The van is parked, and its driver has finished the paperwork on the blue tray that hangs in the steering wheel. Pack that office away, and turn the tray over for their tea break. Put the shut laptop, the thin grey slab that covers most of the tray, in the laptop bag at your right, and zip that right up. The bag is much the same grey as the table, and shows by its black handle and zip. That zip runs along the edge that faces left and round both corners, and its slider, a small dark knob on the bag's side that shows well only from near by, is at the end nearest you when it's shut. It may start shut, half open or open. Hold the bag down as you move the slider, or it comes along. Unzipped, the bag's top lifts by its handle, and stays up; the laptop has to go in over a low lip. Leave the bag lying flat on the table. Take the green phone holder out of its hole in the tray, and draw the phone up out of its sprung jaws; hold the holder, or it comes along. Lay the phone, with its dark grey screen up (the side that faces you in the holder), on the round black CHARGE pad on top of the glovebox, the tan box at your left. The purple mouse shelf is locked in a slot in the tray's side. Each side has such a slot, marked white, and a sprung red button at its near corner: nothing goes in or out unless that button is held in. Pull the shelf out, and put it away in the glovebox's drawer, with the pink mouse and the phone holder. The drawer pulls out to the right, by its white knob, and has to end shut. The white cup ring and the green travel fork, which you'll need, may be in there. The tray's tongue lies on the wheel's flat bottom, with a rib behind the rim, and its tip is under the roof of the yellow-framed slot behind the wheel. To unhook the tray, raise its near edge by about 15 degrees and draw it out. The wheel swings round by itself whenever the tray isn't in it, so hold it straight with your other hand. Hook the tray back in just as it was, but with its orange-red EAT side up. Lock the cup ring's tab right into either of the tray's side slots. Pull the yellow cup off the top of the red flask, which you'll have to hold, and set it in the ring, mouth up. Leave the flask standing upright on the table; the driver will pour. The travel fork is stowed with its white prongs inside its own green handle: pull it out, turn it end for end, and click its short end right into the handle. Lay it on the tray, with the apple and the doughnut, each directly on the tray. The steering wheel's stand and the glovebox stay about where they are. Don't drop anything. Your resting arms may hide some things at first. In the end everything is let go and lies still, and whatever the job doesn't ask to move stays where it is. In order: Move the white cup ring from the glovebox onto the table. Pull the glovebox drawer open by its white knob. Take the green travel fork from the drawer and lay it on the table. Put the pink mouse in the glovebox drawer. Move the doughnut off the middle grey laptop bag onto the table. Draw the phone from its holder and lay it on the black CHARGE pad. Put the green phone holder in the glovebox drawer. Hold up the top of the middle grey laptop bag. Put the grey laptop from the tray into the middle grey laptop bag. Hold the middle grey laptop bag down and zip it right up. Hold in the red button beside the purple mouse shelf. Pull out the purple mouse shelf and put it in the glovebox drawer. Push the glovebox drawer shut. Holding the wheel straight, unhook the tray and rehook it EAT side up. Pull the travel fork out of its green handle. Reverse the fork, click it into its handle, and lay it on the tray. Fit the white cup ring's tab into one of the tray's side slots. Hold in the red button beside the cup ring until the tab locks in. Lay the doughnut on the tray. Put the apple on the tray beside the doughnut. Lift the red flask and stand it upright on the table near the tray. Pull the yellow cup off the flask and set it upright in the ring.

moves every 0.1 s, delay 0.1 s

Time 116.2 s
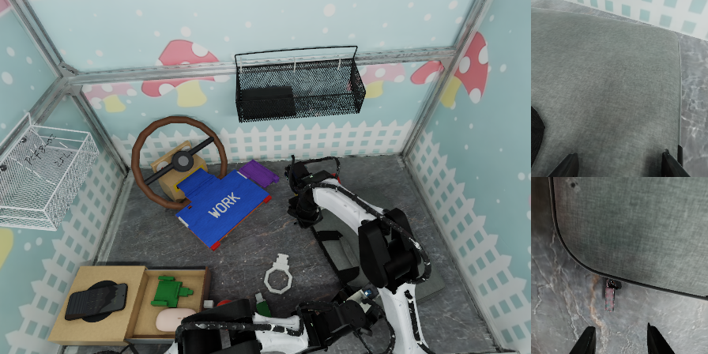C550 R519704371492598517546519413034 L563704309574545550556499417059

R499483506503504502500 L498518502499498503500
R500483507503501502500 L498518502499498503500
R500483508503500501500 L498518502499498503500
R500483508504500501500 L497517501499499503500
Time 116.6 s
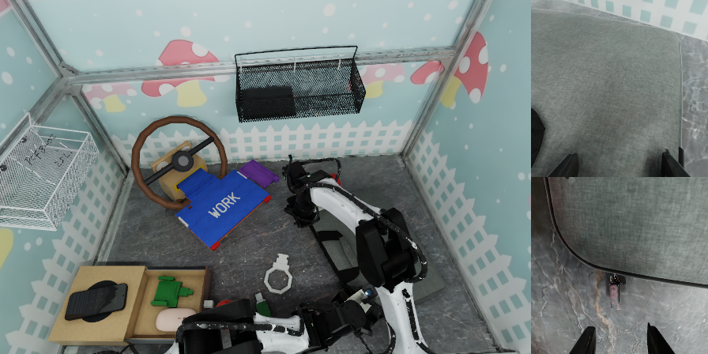C550 R518704371492598516541518411034 L564704309574544551557499418059

R500486507503499501500 L496516500498499503500
R501492503 L495515499498500504500
R501493502 L495514499498500504500
R501494502 L495513498498500504500
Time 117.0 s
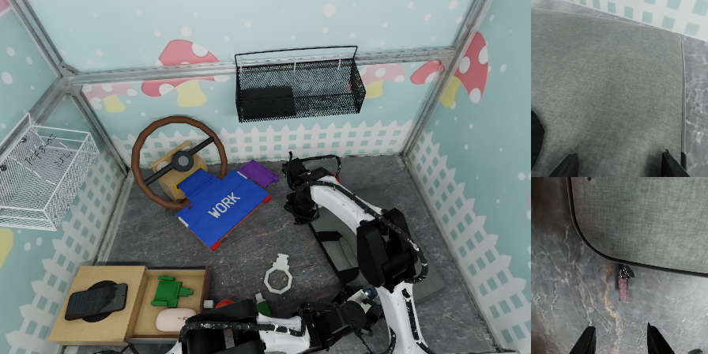C550 R518701373491598518541520411034 L564705309574544551558499418059

R501495502 L495512498498500504500
R501496502 L495512498498500504500
R501496502 L495512498498500504500
R501497502 L495512498498500504500
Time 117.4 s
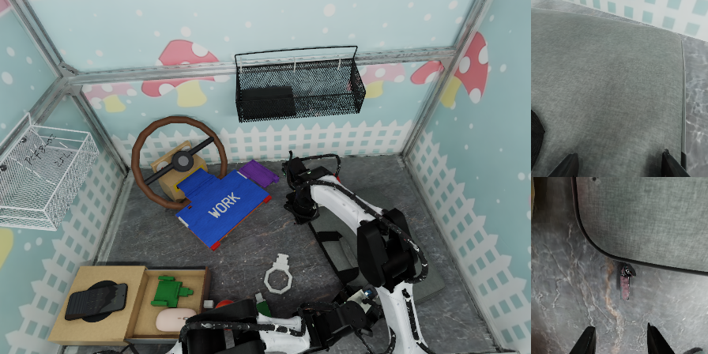C550 R518701373491598518542520411034 L564705309574544551558498418059

R501497501 L495512498498500504500
R501497501 L496511499498500504500
R501498501 L496510499499500503500
R500498501 L496510498499500503500
R500498501 L496510498499500503500
R500498500 L496510499499500503500
R500498500 L496510499499500503500
R500498500 L496510499499500503500
R500498500 L496510499499500503500
L496510499499500503500
L496510499499500503500
L496510498499500503500
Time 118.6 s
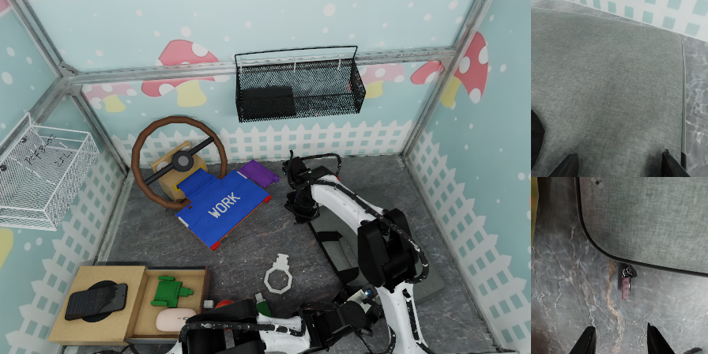C550 R518700373491598519542521412034 L564705309574544551558498418059

L496510498499500503500
L496510499499500503500
L496510499499500503500
R497510504501504502500 L496512499499500503500
R495517507502508503500 L497515499
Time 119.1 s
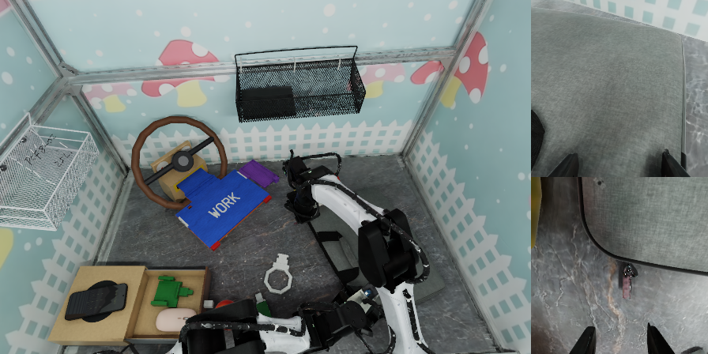C550 R518700373490598519542521412034 L564705309574544551558498418059

R495524506501508503500 L496515499499500503500
R496528504500506502500 L496515498499501503500
R497530502499504501500 L496515497498501504500
R497532501 L497515496498502504500
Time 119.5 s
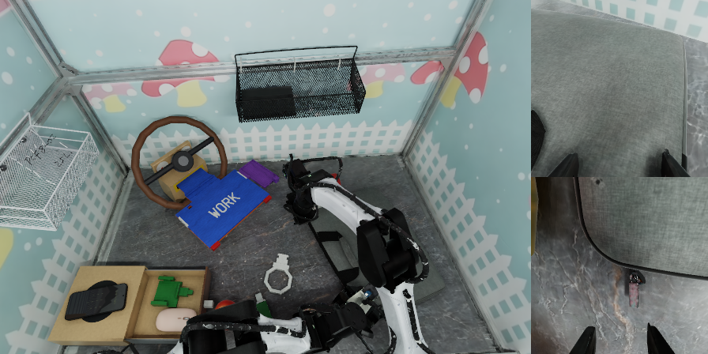C550 R517703375489597522536525410034 L564705310573543553559499419059

R499534498497502499500 L497515496498502504500
R501537495496501498500 L497515496498502504500
R501534494495501498500 L497515496498502504500
R501531494495501498500 L497515496498502504500
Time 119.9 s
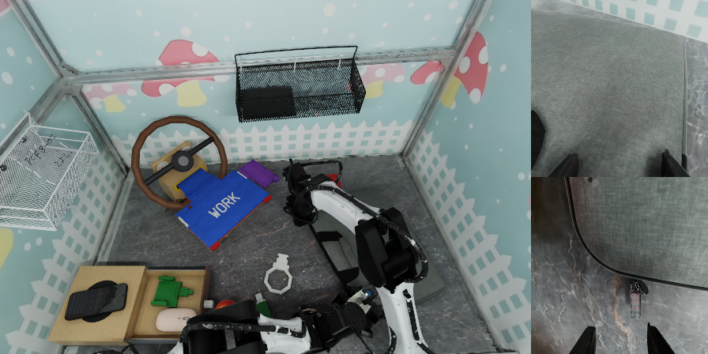C550 R517707375488596524535526410034 L564705310573543553559499419059

R500525496495501498500 L497515496498502504500
R500524496495501498500 L497515496498502504500
R500523495495501498500 L497515496498502504500
R500523495495501498500 L497515496498502504500
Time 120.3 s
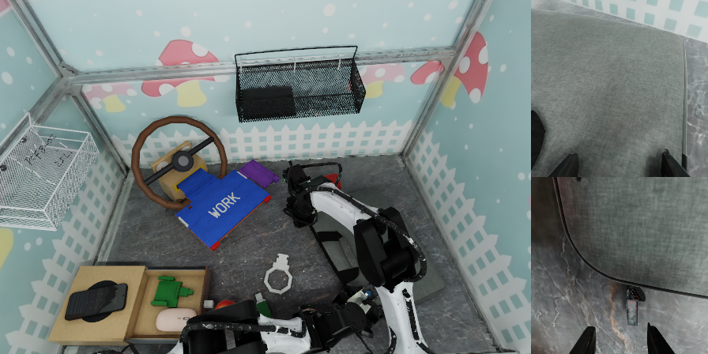C550 R517708375489597523535526410034 L564705310573543553559499419059

R500518496496501498500 L497515496498502504500
R499510497 L497515496498502504500
R499503499 L497515496498502504500
L497515496498502504500
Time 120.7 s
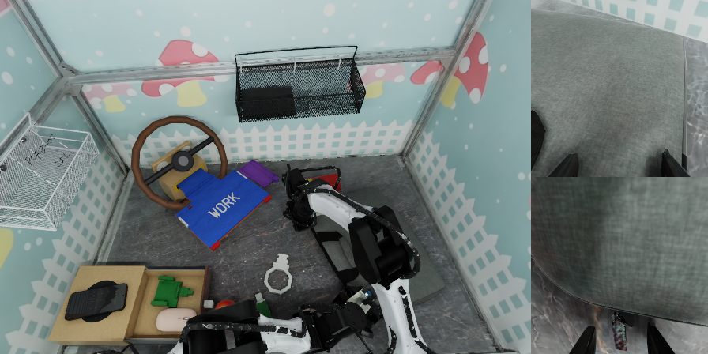C550 R518713374490598520535522409034 L564705310573543553559499419059

L497515496498502504500
L497515496498502504500
L497515496498502504500
R500501500500499500467 L497515496498502504500
R500501500500499500467 L497515496498502504500
R499499500501498500487 L497515496498502504500
